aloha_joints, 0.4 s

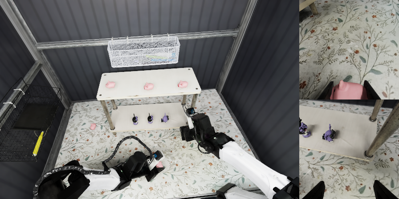R joints 22 63 44 -21 9 7, 320 -203 175, 75 13 -65, 18 -98 0, 71. L joints -58 92 29 29 10 6, 191 -43 62, 30 -79 -54, -93 -36 1, 42. Camera -120 10 874, 69 -4 -72, -10 -99 -4
[-1.004, 1.599, 0.513, 0.511, 0.175, 0.107, 0.45, 0.380, 1.104, 0.764, -0.372, 0.162, 0.118, 0.76]

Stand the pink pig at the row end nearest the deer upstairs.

[-1.005, 1.594, 0.514, 0.521, 0.180, 0.111, 0.40, 0.380, 1.104, 0.764, -0.372, 0.162, 0.118, 0.76]
